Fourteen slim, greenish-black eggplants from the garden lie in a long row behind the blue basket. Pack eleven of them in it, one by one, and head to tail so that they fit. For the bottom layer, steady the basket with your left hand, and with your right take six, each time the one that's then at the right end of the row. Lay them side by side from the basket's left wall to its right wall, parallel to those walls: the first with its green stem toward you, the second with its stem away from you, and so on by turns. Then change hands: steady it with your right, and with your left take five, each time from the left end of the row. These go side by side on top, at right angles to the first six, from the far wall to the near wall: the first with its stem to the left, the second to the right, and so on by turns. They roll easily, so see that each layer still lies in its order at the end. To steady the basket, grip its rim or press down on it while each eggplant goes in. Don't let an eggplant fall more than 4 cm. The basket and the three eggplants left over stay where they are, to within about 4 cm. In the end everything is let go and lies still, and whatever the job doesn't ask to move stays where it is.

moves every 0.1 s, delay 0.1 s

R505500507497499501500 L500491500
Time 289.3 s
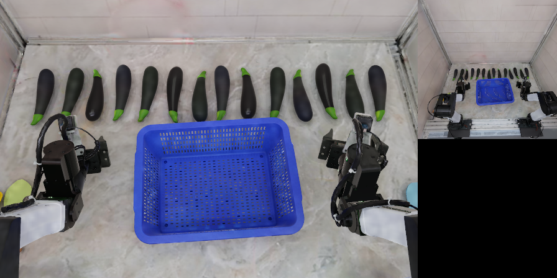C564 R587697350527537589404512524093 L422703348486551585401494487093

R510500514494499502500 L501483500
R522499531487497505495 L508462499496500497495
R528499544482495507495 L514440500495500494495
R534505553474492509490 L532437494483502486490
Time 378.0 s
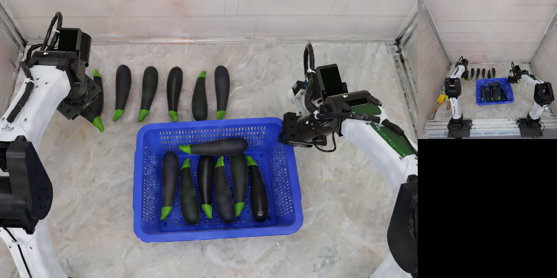C564 R544697346463591519407463494013 L419695365471593522444502417039

L502542444498437504500
L498554455497453505500
L494559469497467505500
L492552482497481506500
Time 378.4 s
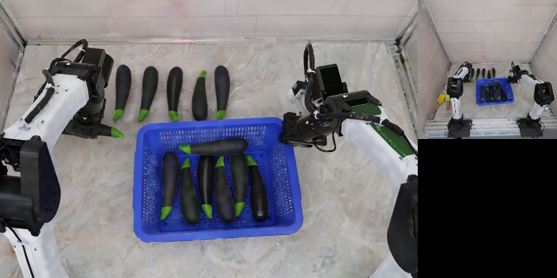C564 R544697346463591519407463494013 L423706351465594503496502400039

L492544490497489506500
L492528494498493506500
L492519495498496506500
L492515492496497506500
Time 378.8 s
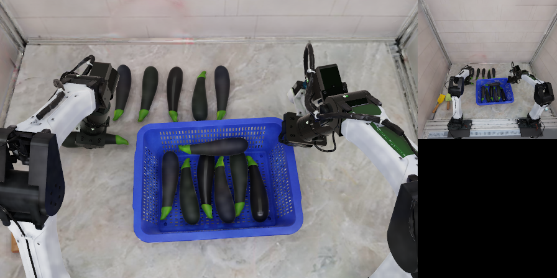C564 R544697346463591519407463494013 L423713352465594503503504400039

L492515489495497506500
L492515488494498506500
L492515487494498506500
L493513488494498505526
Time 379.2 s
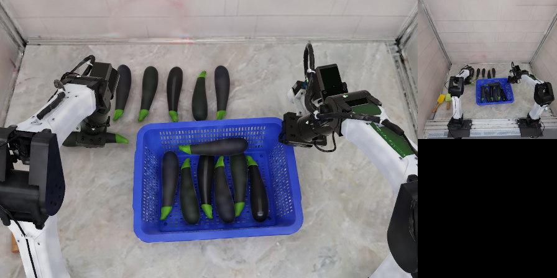C564 R544697346463591519407463494013 L422714351463593502504504400039

L495509491495499503526
L497502495497499502516
L499499497
L500499498
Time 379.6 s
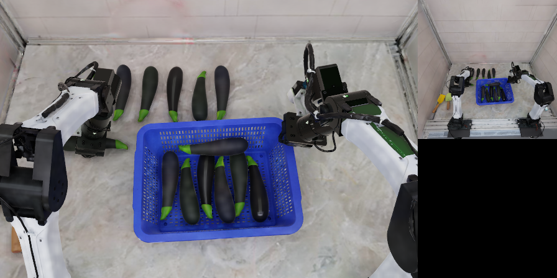C564 R544697346463591519407463494013 L421717349460591498506500400064

hold
L501493501500502499500
L501486502501503499500
L501473503501506499500
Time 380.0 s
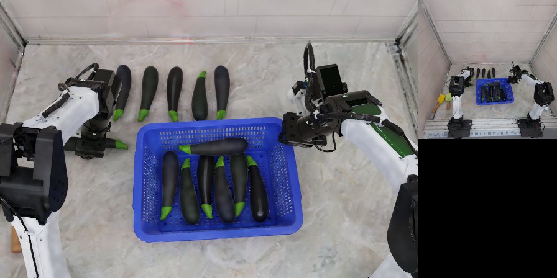C564 R544697346463591519407463494013 L421717348459591496506498400064

L501461504502508499500
L502453506503523499500
L502449507504537499500
L502459507504555499500
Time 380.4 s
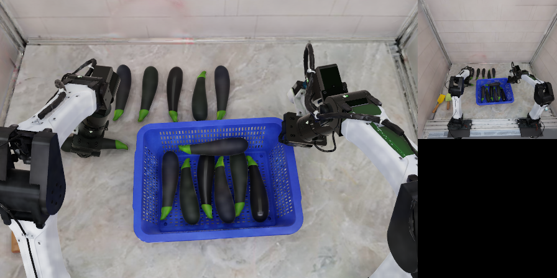C564 R544697346463591519407463494013 L421711348459591499495496400064

L502474509503567500500
L503486513503575500500
L505489520504579499500
L504487525507581498500
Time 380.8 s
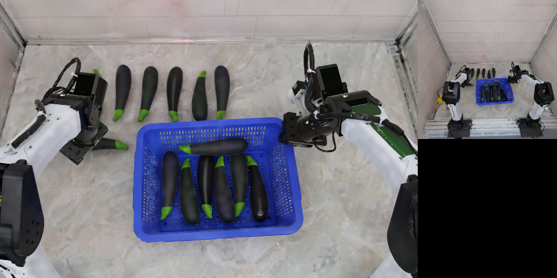C564 R544697346463591519407463494013 L420706343469593519433492426064

L507483527509583497500
L510481526510585497500
L513481523510586497500
L514482519511587497500
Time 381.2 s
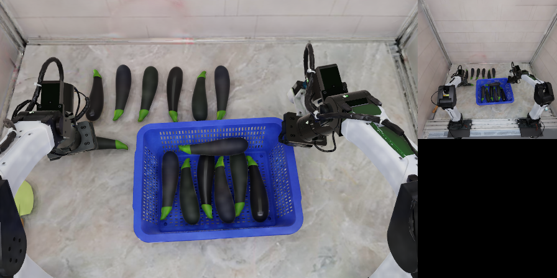C564 R544697346463591519407463494013 L418706346494595530401497490064

L515482516511587496500
L515482516510587495500
L515487511508587495500
L515490504507584494500
